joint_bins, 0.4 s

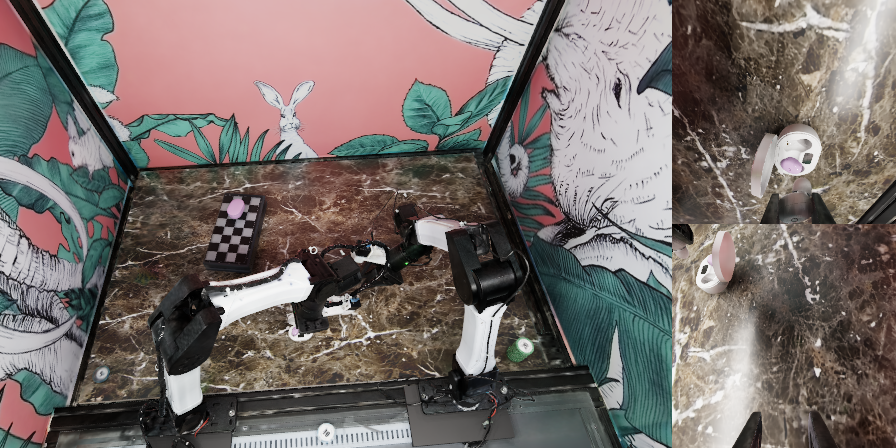R joints 11 110 63 -44 -51 -77, 283 -111 50, -18 75 -64, 98 6 -21, 27. L joints -58 107 80 -69 -7 20, 175 41 80, 3 16 -99, -99 -16 -6, 19. Camera -166 -9 986, 56 -4 -83, -7 -100 -1

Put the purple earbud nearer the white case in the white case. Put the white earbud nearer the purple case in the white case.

128 126 127 128 129 128 73 126 131 127 131 129 128 40
